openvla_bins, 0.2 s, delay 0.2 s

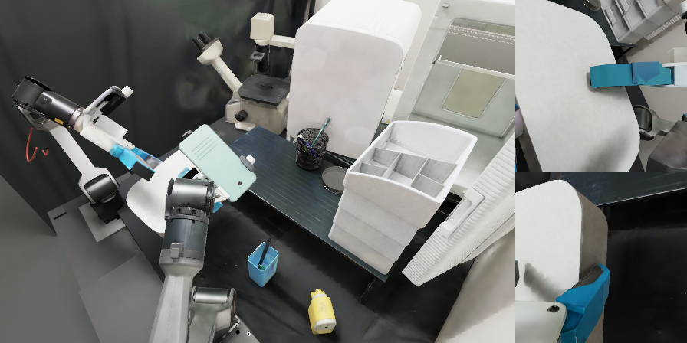R -139 45 715, -8 2 100, 71 71 4, 96. L -229 7 699, 84 50 22, 20 8 -98, 122. Camera 789, 0 -69 -72

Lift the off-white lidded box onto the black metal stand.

127 128 128 127 127 128 197 128 128 128 128 128 128 251
